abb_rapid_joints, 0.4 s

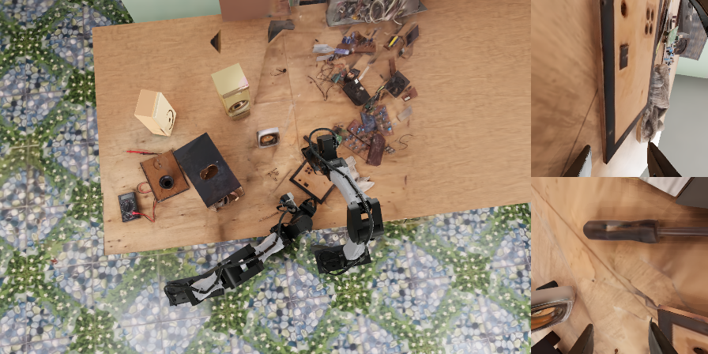R joints 3 111 71 -20 -13 67, 460 -246 56, 48 26 -84, -73 -42 -54, 40. L joints -69 134 78 26 -18 -101, 256 -228 30, 59 -66 -47, 31 -35 88, 41. Camera 157 -2 1307, 19 -4 -98, -20 -98 0
T_ROB_R: MoveAbsJ [2.7,111.2,71.0,-20.0,-13.2,66.8], vmax, fine, tool0;
T_ROB_R: g_MoveTo 40.1;
T_ROB_L: MoveAbsJ [-69.4,134.2,77.5,26.3,-18.2,-100.6], vmax, fine, tool0;
T_ROB_L: g_MoveTo 40.6;

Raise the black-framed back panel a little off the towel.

T_ROB_R: MoveAbsJ [2.8,113.6,68.4,-17.9,-12.9,66.5], vmax, fine, tool0;
T_ROB_R: g_MoveTo 39.8;
T_ROB_L: MoveAbsJ [-68.3,135.5,78.2,27.1,-16.7,-99.1], vmax, fine, tool0;
T_ROB_L: g_MoveTo 40.5;
